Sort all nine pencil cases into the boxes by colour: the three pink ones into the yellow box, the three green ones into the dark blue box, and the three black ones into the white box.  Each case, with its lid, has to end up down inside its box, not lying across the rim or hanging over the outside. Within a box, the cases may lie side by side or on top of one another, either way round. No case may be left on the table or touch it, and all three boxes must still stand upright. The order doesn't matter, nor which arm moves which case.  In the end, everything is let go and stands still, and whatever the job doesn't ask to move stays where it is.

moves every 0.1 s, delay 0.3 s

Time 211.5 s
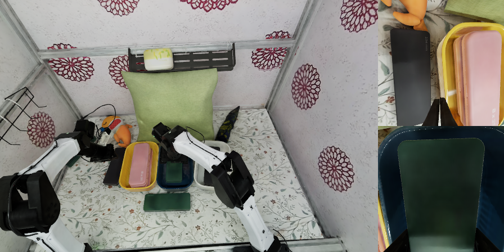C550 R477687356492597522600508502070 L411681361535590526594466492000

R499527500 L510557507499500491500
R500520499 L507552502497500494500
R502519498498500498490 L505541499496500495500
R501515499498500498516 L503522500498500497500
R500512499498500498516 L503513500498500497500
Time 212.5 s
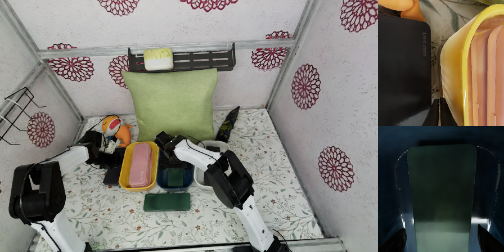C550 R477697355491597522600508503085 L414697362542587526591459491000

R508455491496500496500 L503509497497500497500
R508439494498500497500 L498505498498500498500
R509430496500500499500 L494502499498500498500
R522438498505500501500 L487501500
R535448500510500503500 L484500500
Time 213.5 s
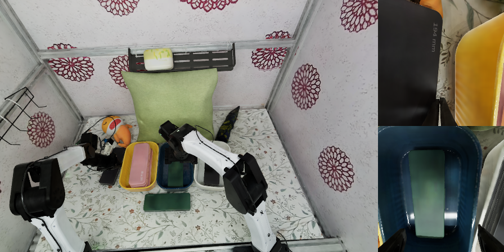C550 R489678351494597523600506503085 L410700361545586523589454496000

R582481488514496500500 L479461521524496515540
R582483487513495500500 L468460522537492522540
R580484486512494500500 L461462522545488527540
R577484485512492500500 L465474513538490523540
R574486484512491500500 L472481510530492518521
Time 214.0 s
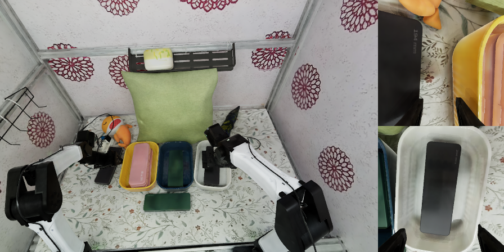C550 R526673345495594535600505500085 L408695362540586531592460493043

R565488486511490499500 L482485509519496512505
R555489488511489499500 L490489504510498507500
R537492492508490497500 L494486506507500505500
R523493495506491496500 L495485506507500505500
R508494499505492497500 L495485505506500505500
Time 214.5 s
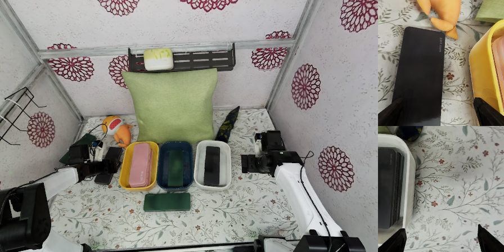C550 R562670339497589545600505497085 L401695359520580556598481493086

R501494500505494499500 L495485505506500505500
R499494501504496500500 L495486505506500504500
R499494500504498501500 L495486505506499504500
R499494501504498501500 L496488504505499504500
R499494501504499501500 L497493503504500503500
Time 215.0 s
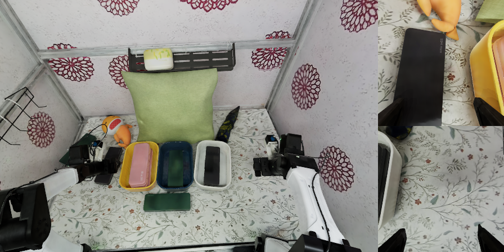C550 R571670337497588547600501504085 L401695359519580557598482493086

R499495501504499501500 L498498502
R499496500
R499499500
hold
hold
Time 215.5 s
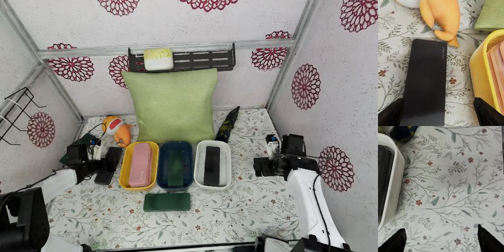C550 R571668337496587550600502506085 L399691360516577561599486492086

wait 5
L496502501499500503500
L492502503499501507500
L488501507501503511500
L486499511502504514500
L489505514504504511500
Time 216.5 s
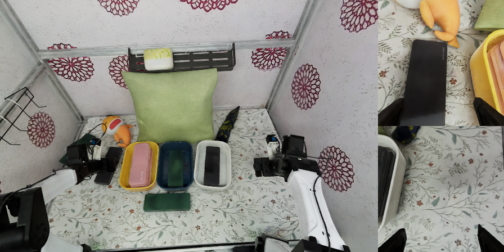C550 R571668337495586551600502506085 L399691360515577562599488491086

L492509516506503508500
L495520514505502504500
L497531509503501503500
L498531502500500501500
L499524498498500501500
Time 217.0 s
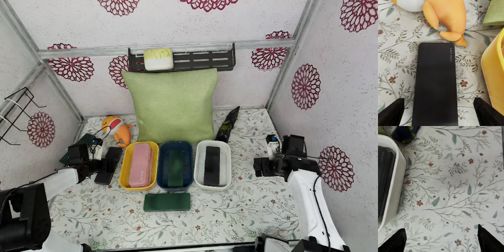C550 R571668337495586551600502506085 L396694363509577563599499487086

L499510500
L498503501
L499503501
L499504499
L499504500
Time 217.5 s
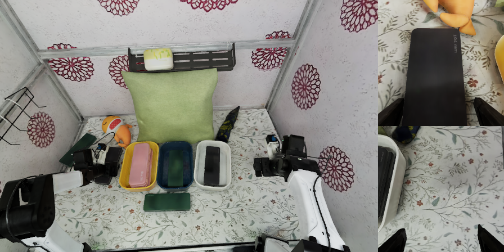C550 R571668337495586551600502506085 L396703362509578562599500486086

L499504500
L499504499
L499503499
L500502499499499500460
L500501500499500499460
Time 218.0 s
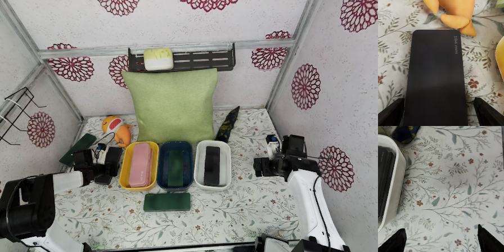C550 R571668337495586551600502506085 L396703362509578562599500486086

L500501497498500499460
L500502495498500499460
L499497487496500498460
L499493480494500498490
L499476476492500498490
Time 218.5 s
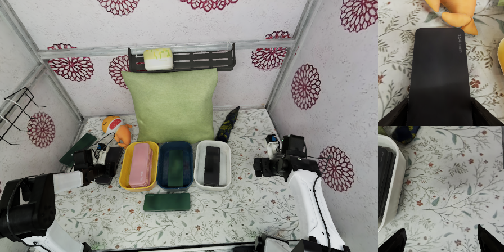C550 R571668337495586551600502506085 L395704362508578562599501486070

L501459475490500498490
L504440485494500499490
L505424498500500501490
L520433504504499503490
L535450503506498504490
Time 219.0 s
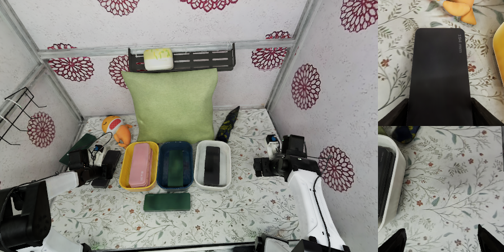C550 R571668337495586551600502506085 L395701357509582556599498487070

L560472498504497503490
L571482496503495502490
L577485494504493500490
L577485494504492499490
L576484495504491498490
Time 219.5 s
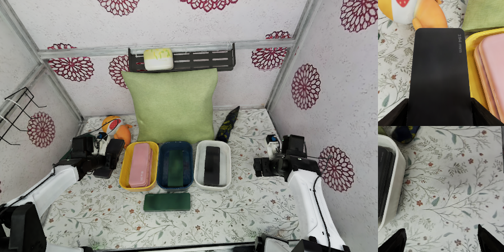C550 R571668337495586551600502506085 L408680359506580559599504484070

L577485498503491498490
L578488498503491498490
L578490496502491499490
L577492495502491499490
L577492495502491499490
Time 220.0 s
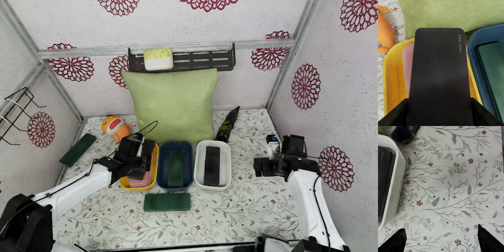C550 R571668337495586551600502506085 L445679356508580560598506480070

L576497494501492500490
L575501493501492500490
L573504491500493502490
L570505489499493503490
L563500490500494503490
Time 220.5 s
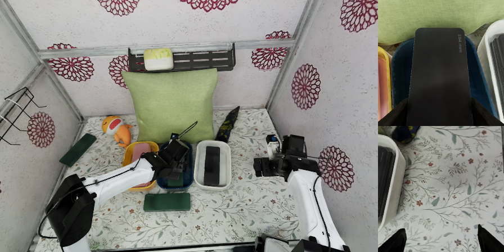C550 R571668337495586551600502506085 L482681356508580560598505481070

L555496491500494503490
L538493494501494502490
L525491497502495500490
L507493498502495501490
L500492501502495500490
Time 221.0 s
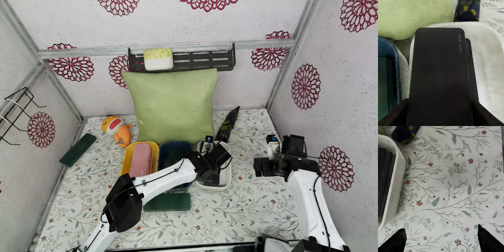C550 R571668337495586551600502506085 L516684355509580560598503481070

L498492501502496500490
L498492501502497500490
L497493500502497501490
L497494500502497501490
L497494500502497501490
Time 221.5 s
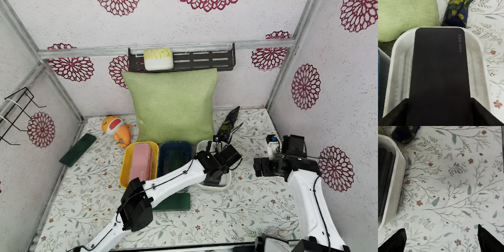C550 R571668337495586551600502506085 L522683354509579560599501483070

L497494500502498501490
L498495500
L499496500
L500497500
hold
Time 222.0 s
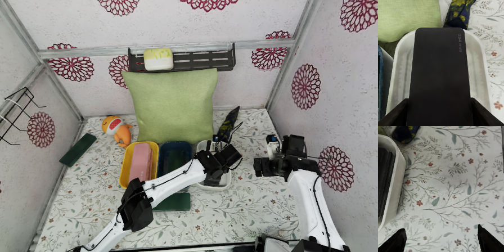C550 R571668337495586551600502506085 L521682355508579561599502485070

hold
hold
hold
hold
hold
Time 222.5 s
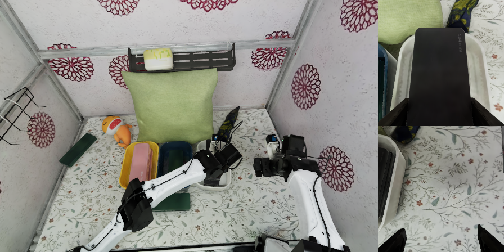C550 R571668337495586551600502506085 L521681355507578562599502486070

hold
L502503502500500499490
L504504504
L507513506501500497490
L510520506502500496490
L507524504502501497490
L504524502501501498490
L502517501501501499490
L502507501501500499490
L500503500500500499518
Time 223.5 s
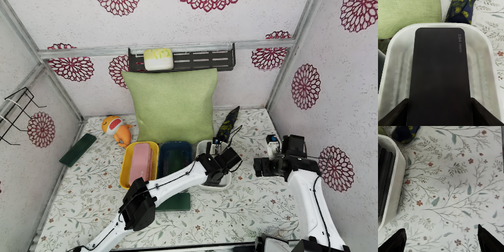C550 R571668337495586551600502506085 L522689356507578562599503486070

L499503499499501500518
L498503498499501501516
L498502498
L496498497499501502500
L494494496498501503500
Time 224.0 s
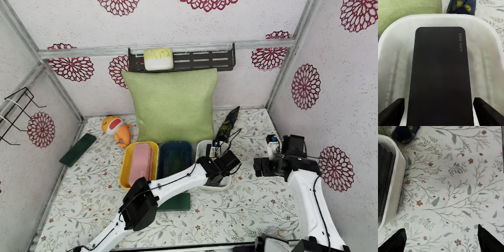C550 R571668337495586551600502506085 L522692356507578562599502486086

L495480496498501503500
L496466496
L503461497499504497500
L504469496499507494500
L487479481494521497500
L474470470492534496500
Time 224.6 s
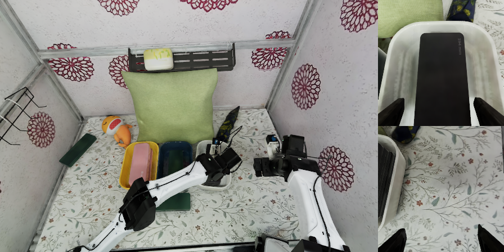C550 R571668337495586551600502506085 L521688356506578562599504486086

L454455460490545497500
L446445458491552496500
L434459453492556503500
L430478447493560508500
L431492444495562511500
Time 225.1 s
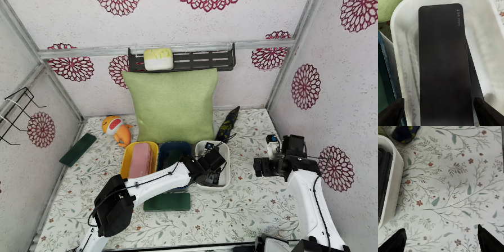C550 R571668337495586551600502506085 L507684344518587547591504459086

L428499442496562512500
L433501448499558511500
L439501454502555509500
L457507466504546505500
L470512475505537503500
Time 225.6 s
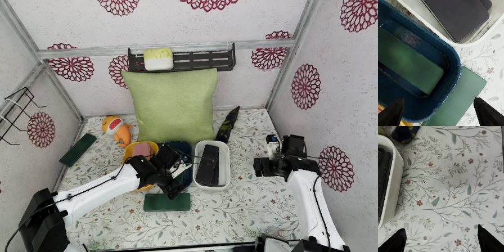C550 R571668337495586551600502506085 L475678327526594522549507413086

L486515484504525500500
L496513490503517497500
L502505494502510495500
L503499495500506494500
L504495495500504494500
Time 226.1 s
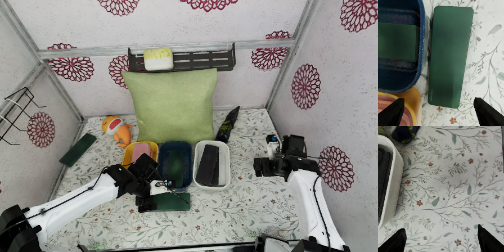C550 R571668337495586551600502506085 L457685316521597513506512401086

L504495494499503494500
L503495493499503495500
L503494493499503495500
L503494493498503495500
L503494493498503495500
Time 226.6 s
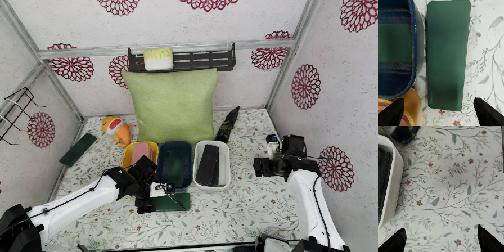C550 R571668337495586551600502506085 L456687316522597513501513401086

L503495494499502495500
L502496496499501497500
L501498498
hold
hold
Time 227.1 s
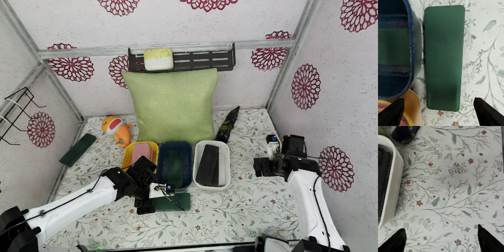C550 R571668337495586551600502506085 L457686315525596512500513401086

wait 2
L500500502502500500500
L500499504504500499500
L502502506505500499500
L503504507505500498500
L504520509506500497500
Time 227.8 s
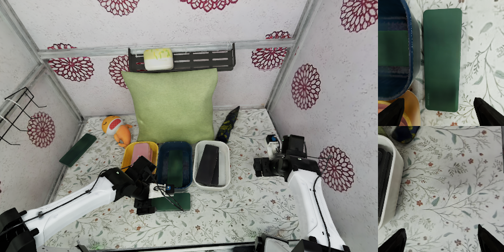C550 R571668337495586551600502506085 L457685315527596512500512401086

L506535511506500497500
L503543507504500499500
L501543505502500501500
L500530503501500502500
L498519501500500502500
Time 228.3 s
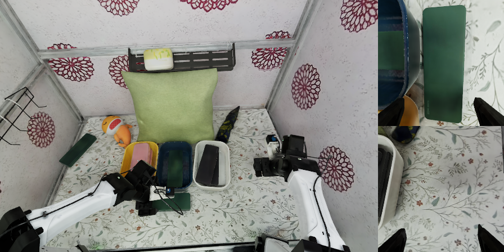C550 R571668337495586551600502506085 L458692315529594515499515401086

L497511501
L497509501
L497509500
L497509500
L497509500
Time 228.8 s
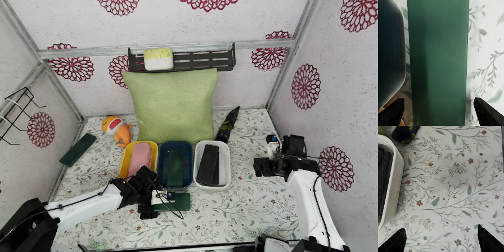C550 R571668337495586551600502506085 L457700315529595514498515401086

L497509501
L496508500
L497505500
L497503501500499502460
L498501501500499501460
L498499498499499501460
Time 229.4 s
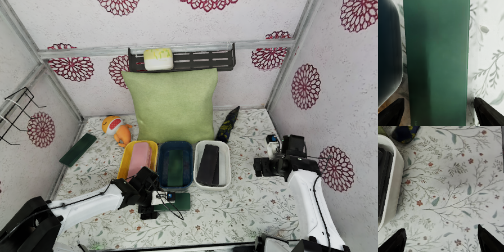C550 R571668337495586551600502506085 L457701315528595514498515401086

L496499495499499502460
L492492488497499503460
L487484482496499505490
L486463480495500505490
L487444481494500505490
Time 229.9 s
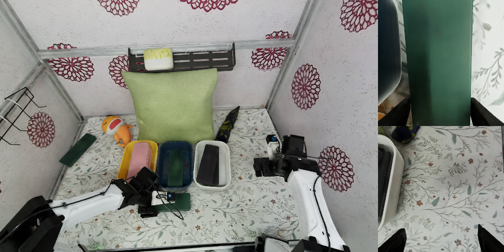C550 R571668337495586551600502506085 L457702315527595514498515401071

L497430492498500501490
L502426498501500499490
L505445505503494499490
L508463512504487499490
L511480521505472499490
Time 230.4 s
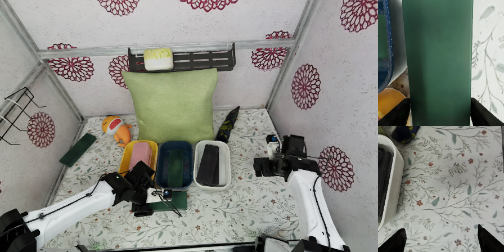C550 R571668337495586551600502506085 L454687313523597512499512401071

L516487528505461500490
L519491534504450500490
L522490537504444499490
L520489536504440499490
L517489533504439499490
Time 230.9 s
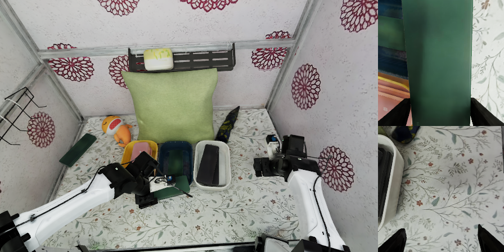C550 R571668337495586551600502506085 L458678319517596521524517404071

L515490530503438500490
L513491527503438501490
L513491525503442501490
L512491521503446501490
L510496516503458499490
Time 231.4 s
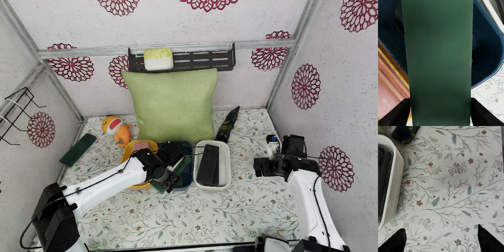C550 R571668337495586551600502506085 L470678334497596528579520442071

L509502513504467497490
L503506505504479498490
L502507503503488498490
L500502501503494500490
L498500499502497502490
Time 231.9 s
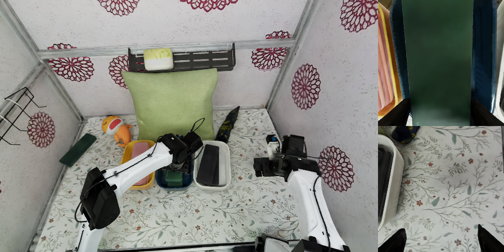C550 R571668337495586551600502506085 L479680346485595526598517492071

L498499497501498502490
L497499498501499503490
L497499498501499503490
L497499498501500503490
L498499497501500503490
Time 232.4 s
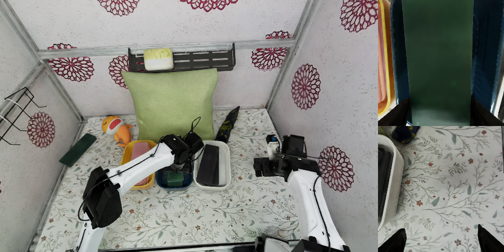C550 R571668337495586551600502506085 L480681347485595526599515500071

L498499497501500503490
L497499498
L498499498
L498499499
hold
hold
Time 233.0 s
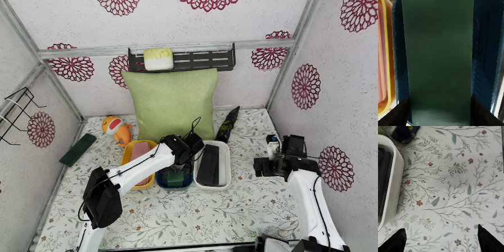C550 R571668337495586551600502506085 L480681346484595527599516501071

hold
hold
hold
L505503503501501497490
L508506506502503495490
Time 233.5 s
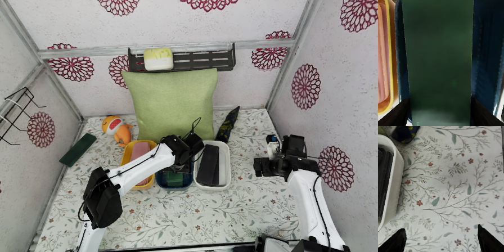C550 R571668337495586551600502506085 L479681346483595527598518501071

L509519507502503495490
L508528507503503495490
L507530504502502496490
L505528503501502496490
L505518503501502497490
L503513502
L503507501500502498490
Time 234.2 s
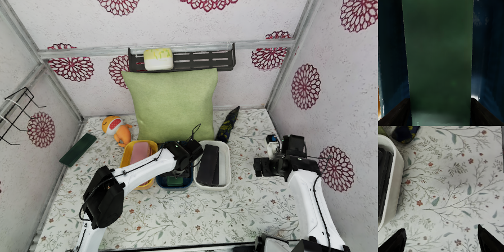C550 R571668337495586551600502506085 L479691346483595527598517500071

L501504500
L502501500499502499517
L502501500499502499517
L502500500499502499515
L501500500
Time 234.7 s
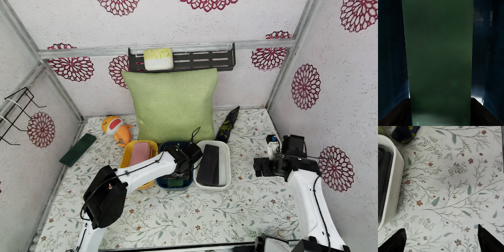C550 R571668337495586551600502506085 L479695346484595528599517500071

L499496498498502500500
L497492495497501501500
L496474494497501502500
L495457493496501502500
L493450501499501500500
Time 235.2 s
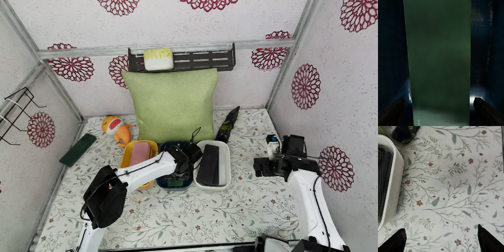C550 R571668337495586551600502506085 L479695346484595527598517499086

L488452505500502499500
L466464514502503501500
L447467525504504501500
L428469532505506503500
L419471535506508505500
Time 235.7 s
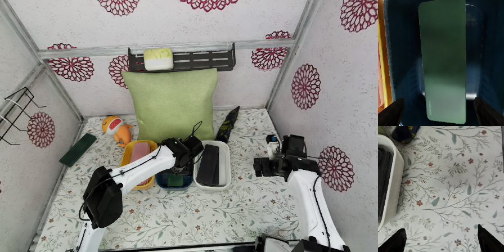C550 R571668337495586551600502506085 L477685347482595526598520497086

L419475536506510507500
L420478535506512508500
L421480536507513508460
L420481536507513508460
L420480537508513508460
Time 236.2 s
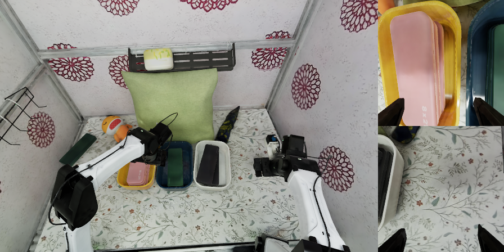C550 R571668337495586551600502506085 L447679356476593526596527494086

L421480538509514509460
L422482538509514509463
L422482539509515509484
L422485541511515510500
L422490543511515510500
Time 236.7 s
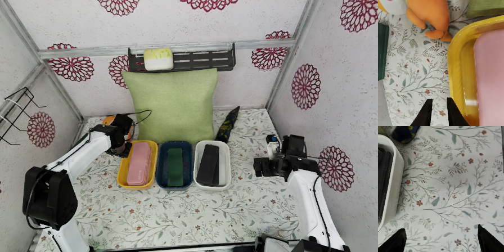C550 R571668337495586551600502506085 L411678366469590529592536486009

L423504543510515510500
L423517545509516510500
L423526543507516509500
L423525540506516509500
L428513538507515509500
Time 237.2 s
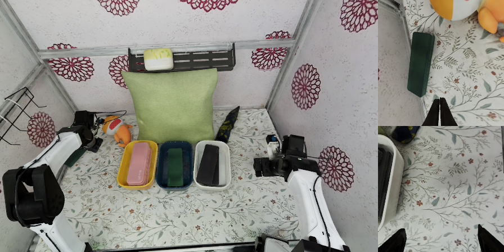C550 R571668337495586551600502506085 L376678376461584538585549479000

L432499540509514509500
L447489537509512508500
L460487531508510507500
L478489522506508504500
L489491516505506502500
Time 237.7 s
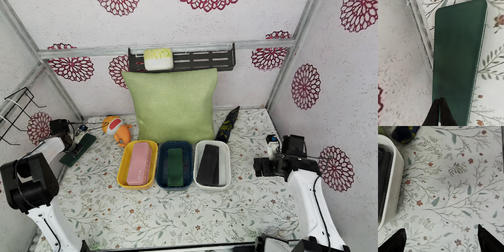C550 R571668337495586551600502506085 L344693382457581539577555469000

L496491513505505501500
L497491512506504500500
L497491511506503500500
L497491511506502499500
L497491511506502499500
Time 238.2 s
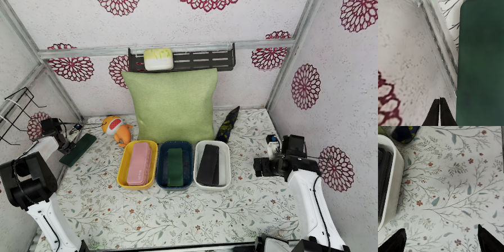C550 R571668337495586551600502506085 L336693385456579542572559465000

L497491511506502499500
L497491509506501500500
L498494507504501500500
L499496504
L500498502
